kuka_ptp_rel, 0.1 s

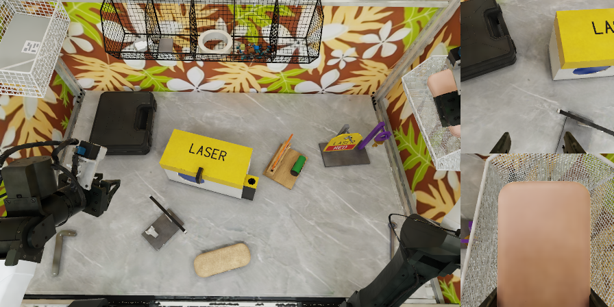R joints -23 122 156 -83 8 -39, 443 -515 352, 54 -38 -75, 8 -87 49, 67. L joints 4 61 60 -48 16 17, 295 277 239, 65 -24 -72, -34 -94 1, 44. Camera 66 -2 834, 46 -1 -89, 1 -100 1

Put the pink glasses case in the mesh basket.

R: PTP_REL {A1 0.07, A2 0.00, A3 0.09, A4 -0.09, A5 0.20, A6 0.17}
R: GRIP(61.7)
L: GRIP(43.4)
